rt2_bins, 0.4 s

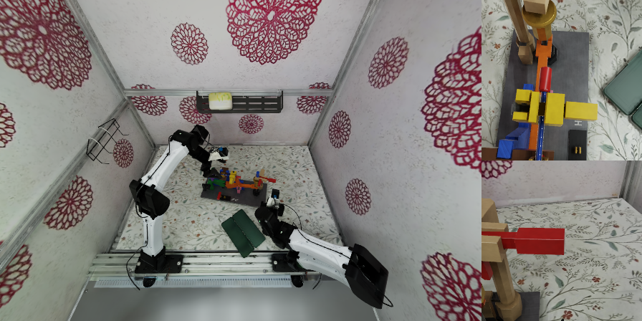R 259 -219 169, 95 -24 -21, -24 -97 2, 0. L 353 27 255, -9 -66 -74, -99 14 0, 86. Camera -118 -61 887, 64 -1 -77, -1 -100 0

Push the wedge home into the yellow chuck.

0 128 128 127 128 129 129 255 128 125 122 130 122 121 0
